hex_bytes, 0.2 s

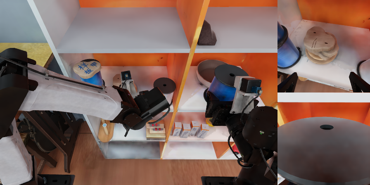R 245 368 307, 0 14 99, 100 0 0, 75. L -43 474 387, -18 50 85, 98 -1 21, 92. Camera 862, -1 76 65, 100 1 0

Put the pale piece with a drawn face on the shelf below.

800800800800800800A3681480B85284980C7D4065
